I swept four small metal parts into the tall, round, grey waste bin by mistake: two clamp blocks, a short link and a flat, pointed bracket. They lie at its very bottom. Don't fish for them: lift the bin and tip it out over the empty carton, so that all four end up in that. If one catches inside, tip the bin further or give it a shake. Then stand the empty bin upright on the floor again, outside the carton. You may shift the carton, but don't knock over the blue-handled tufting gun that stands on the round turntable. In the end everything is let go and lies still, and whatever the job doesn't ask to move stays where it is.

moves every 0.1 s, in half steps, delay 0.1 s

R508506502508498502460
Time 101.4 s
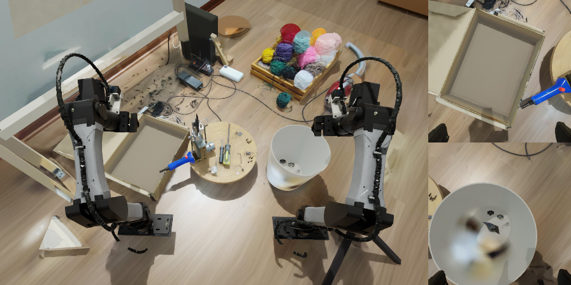C560 R597668360502588547600499498093 L421667367502588547600499497093

R519512504514496504460
R536530502519496507473
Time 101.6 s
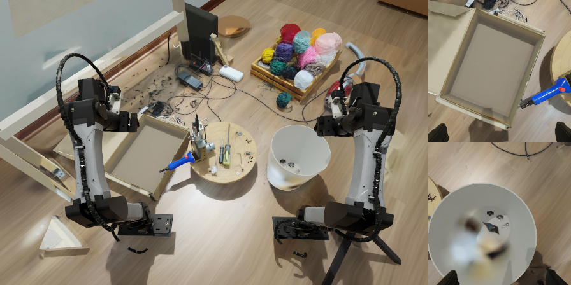C560 R599671360502588547600499496054 L421667367502588547600499497093

R544536505524494507493
R552554510530492508500
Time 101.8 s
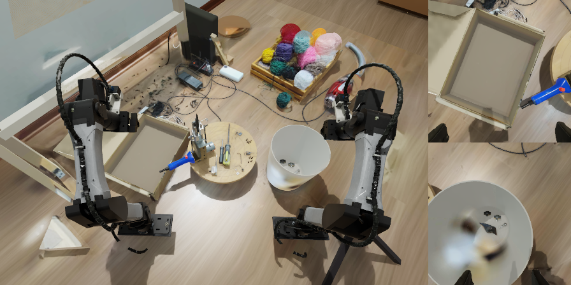C560 R604675358502587549600502494048 L421667367502588547600499497093

R557564517533490507500
R554576527533488510500
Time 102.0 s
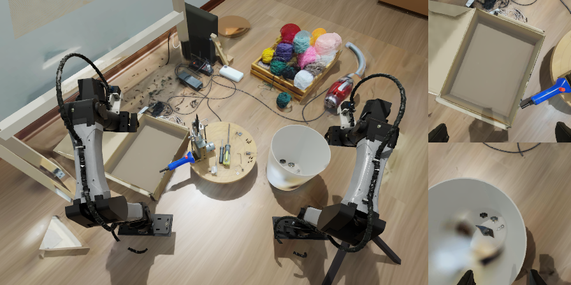C560 R609683357500585552599505491048 L421667367502588547600499497093

R550578538533486510500
R535564543533486507500
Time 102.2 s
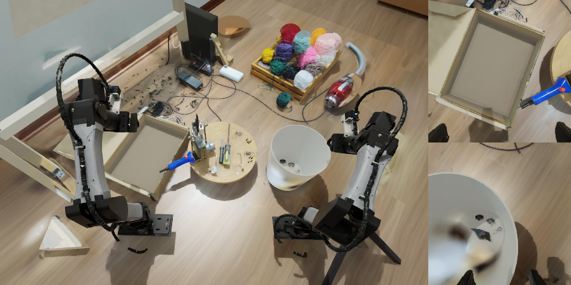C560 R614692357497583556599510491048 L421667367502588547600499497093

R522552545531486506500
R510530543526490506500
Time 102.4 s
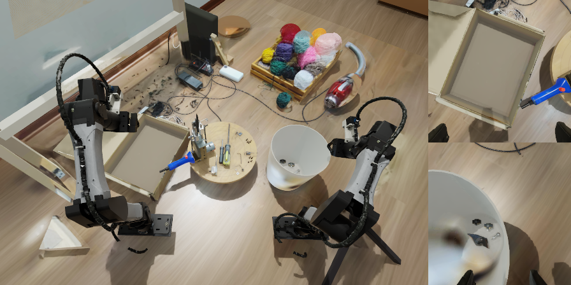C560 R617699359495580559599513492048 L421667367502588547600499497093

R502514536522494506500
R498494524516496500500
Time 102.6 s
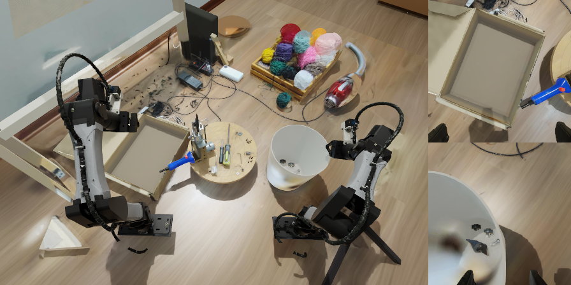C560 R617702361493578562599514494048 L421667367502588547600499497093

R496486511510496499500
R493484505507496500500
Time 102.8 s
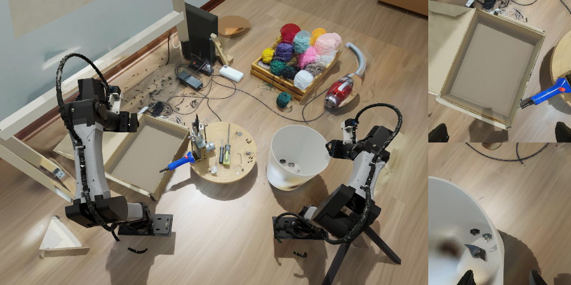C560 R618702362494577564599513494048 L421667367502588547600499497093

R492486502
R492486502
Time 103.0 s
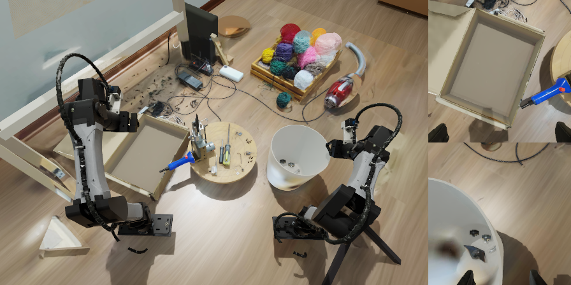C560 R618702362494576564599513494048 L421667367502588547600499497093

R492486502
R492486502
R492486502
R492486502
R492488502
R492490502
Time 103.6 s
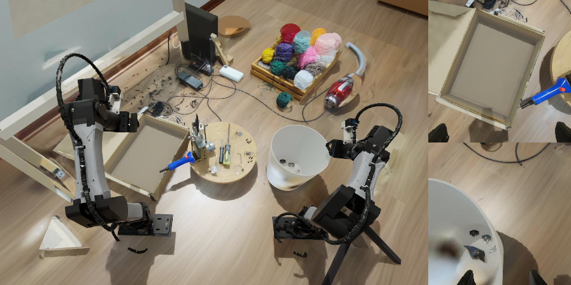C560 R618702362494576564599512495048 L421667367502588547600499497093

R492490502
R492490502
R492490502
R493490500
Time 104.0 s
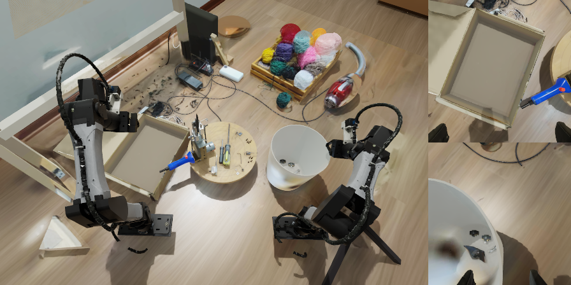C560 R618701362494576565599512495048 L421667367502588547600499497093

R495492501
R497494501
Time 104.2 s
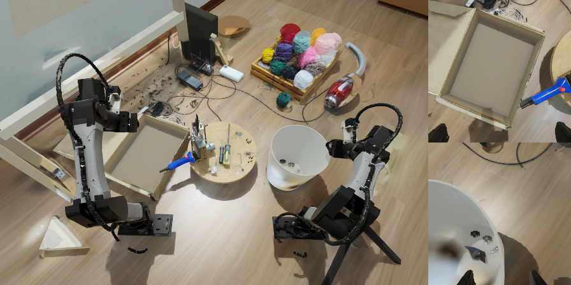C560 R617701362493575566599513495048 L421667367502588547600499497093

R497498501
hold
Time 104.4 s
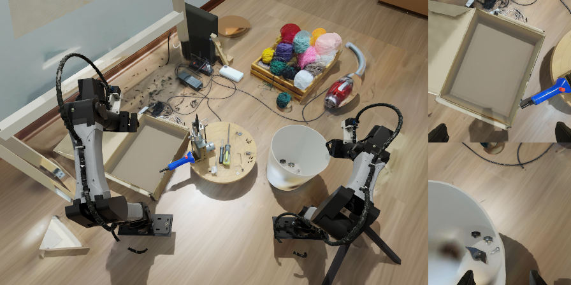C560 R617700362493575566599513496048 L421667367502588547600499497093

R497498501
hold
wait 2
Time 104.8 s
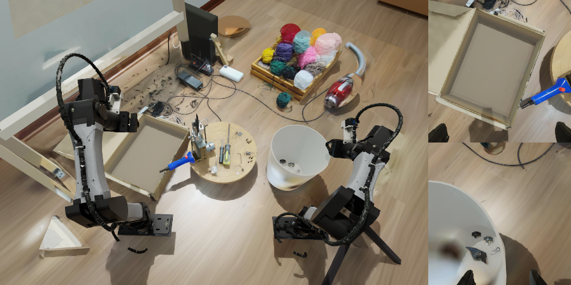C560 R617700362493575566599513496048 L421667367502588547600499497093

R502520508498502499500
R508542514497504498500
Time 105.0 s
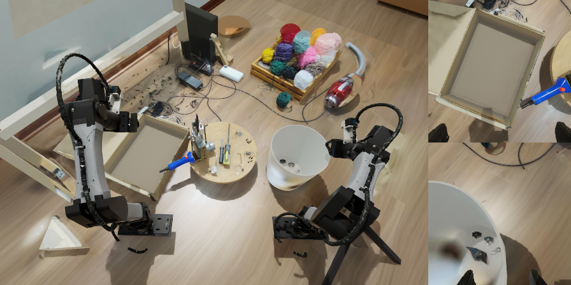C560 R617700362493575566599513496048 L421667367502588547600499497093

R508564518497504498500
R508576523494504499500
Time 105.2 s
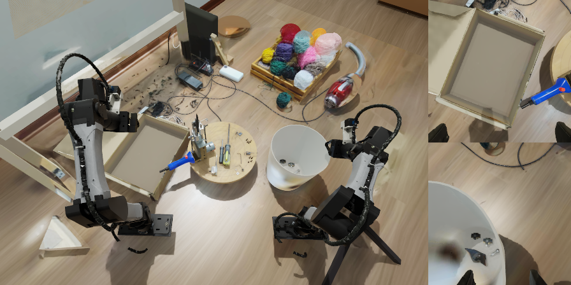C560 R617704363493575566599513496048 L421667367502588547600499497093

R508576526497504498500
R512568528498506496500
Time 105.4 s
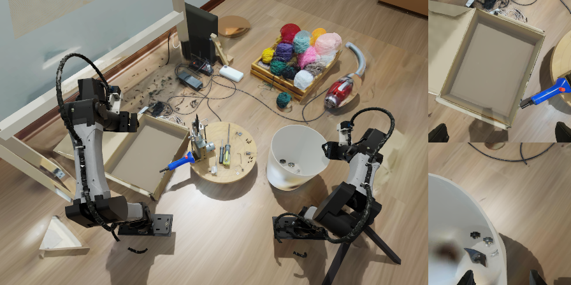C560 R616710365491576565599514497048 L421667367502588547600499497093

R512552523500506496500
R511538520501506494500
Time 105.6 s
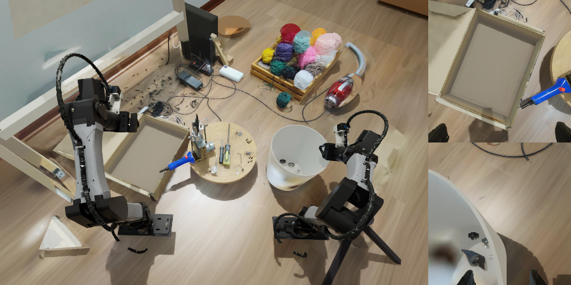C560 R616715366491576565599515496048 L421667367502588547600499497093

R513522514501506494460
R511516509499506495460
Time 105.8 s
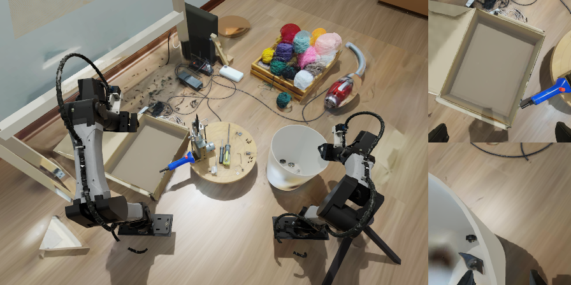C560 R617716367493575566599513496027 L421667367502588547600499497093

R509516505497504498473
R507520500494504499491
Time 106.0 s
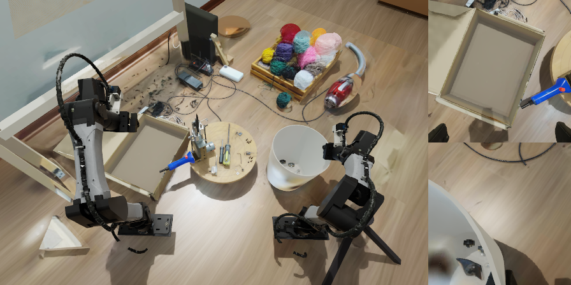C560 R617715368493574567599513496009 L421667367502588547600499497093

R506520497494504499492
R506520497494504499493
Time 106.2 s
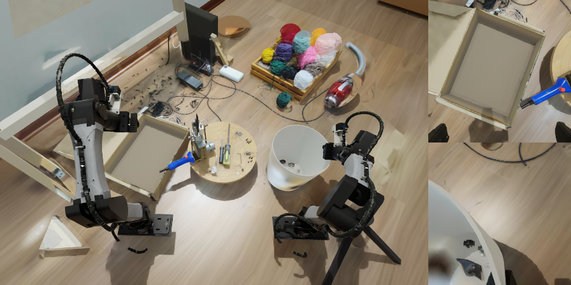C560 R617715368493574567599513496008 L421667367502588547600499497093

R506520497494504499493
R504508505499504502493
R500496512504502505493
R494466515509502508493
R486438515515500511493
R485418514515500511493
R485400514515500511493
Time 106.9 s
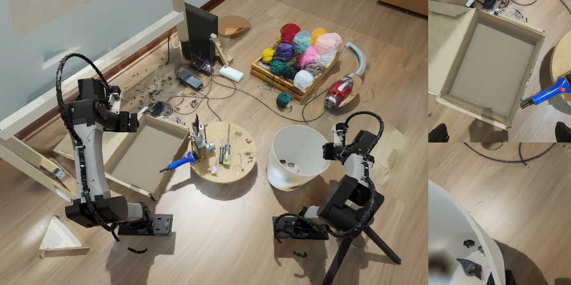C560 R616714368492575566599514496008 L421667367502588547600499497093

R486374515517500507493
R485362514517500507493
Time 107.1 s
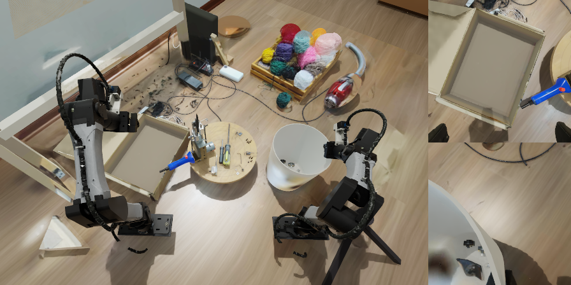C560 R617709368493574567599513496008 L421667367502588547600499497093

R482366511514500508493
R479376504512500512493
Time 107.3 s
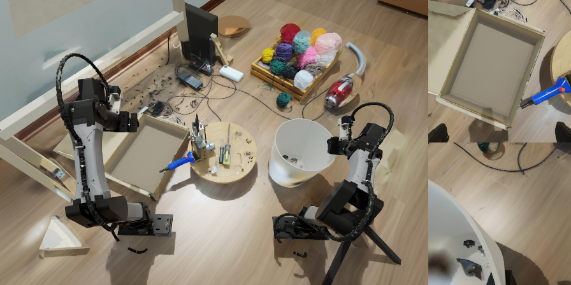C560 R617700369494573568599512496008 L421667367502588547600499497093

R477408503508500514493
R477434503504500516493
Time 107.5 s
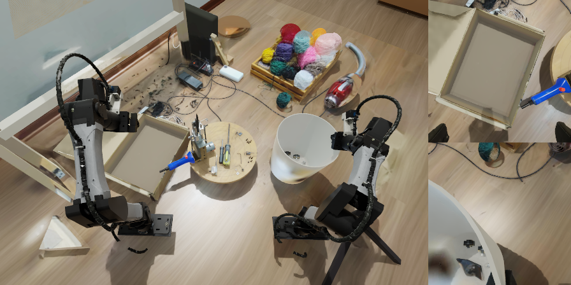C560 R618694369494573569599512496008 L421667367502588547600499497093

R488472497498498508493
R498500492493498500493
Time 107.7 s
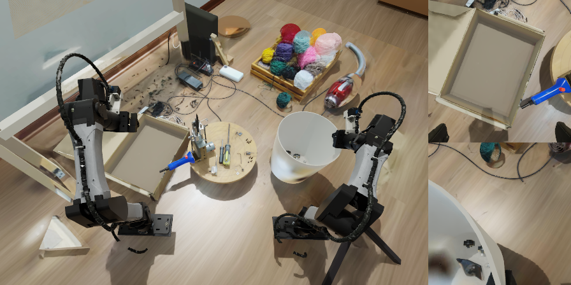C560 R617693368493574567599514495008 L421667367502588547600499497093

R502502497
R502494501
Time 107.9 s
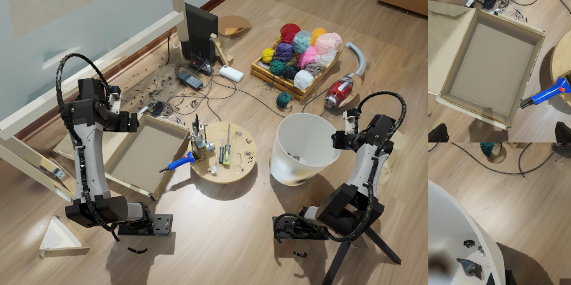C560 R617695367494576564599512496008 L421667367502588547600499497093

R500486504
R496482507505500503493
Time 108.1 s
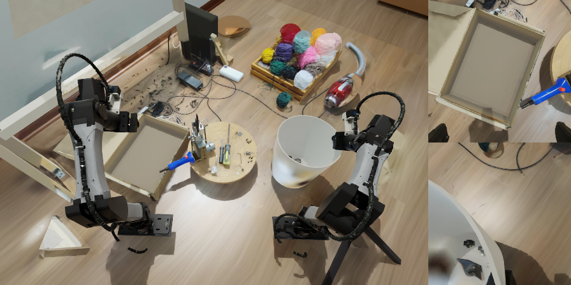C560 R618695367494577563599511496008 L421667367502588547600499497093

R495482509507500504493
R495482509506500506493
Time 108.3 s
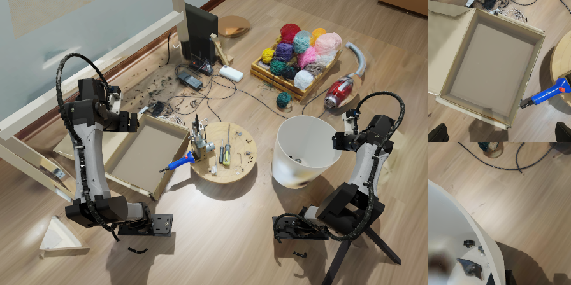C560 R618695366495577563599510496008 L421667367502588547600499497093

R495480509506500506493
R495480509506500506493
R495480509507500504493
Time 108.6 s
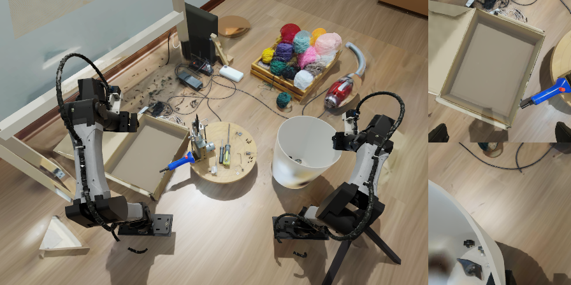C560 R618695366494578563599511496008 L421667367502588547600499497093

R495478509509500505493
R497478510509502505493
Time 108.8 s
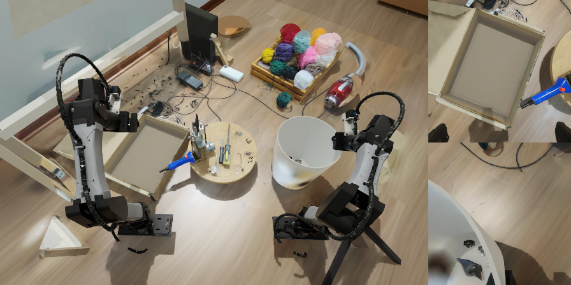C560 R618695366494578563599511496008 L421667367502588547600499497093

R495478509509502505493
R494478510509500505493
R482436508514496504493 L492502502499496497500
R466392506520492502493 L483504506499490495500
R456366509516488500493 L460512509495478488500
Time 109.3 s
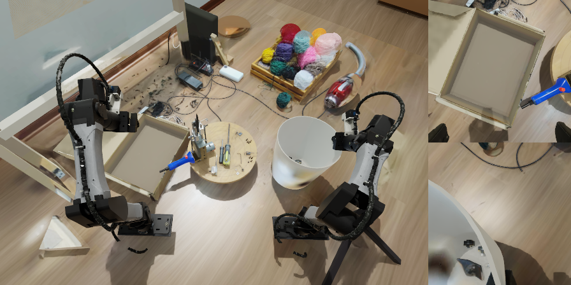C560 R617694366494578562599511496008 L420668367502588547600499498093

R446354513515482497493 L444514513494468483500
R423350509511476497493 L418520515493454473500
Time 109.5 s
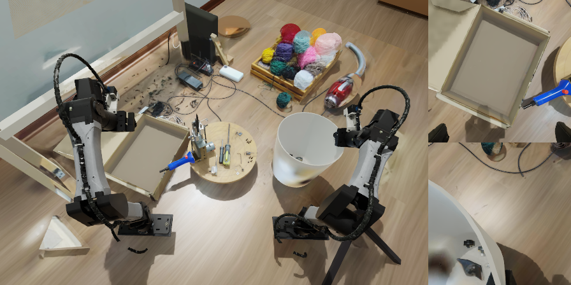C560 R615683368494576565600508501008 L415670368500590544600496507093

R408358500505474499493 L403520515494444466500
R372380490502466513493 L390522506494438462500
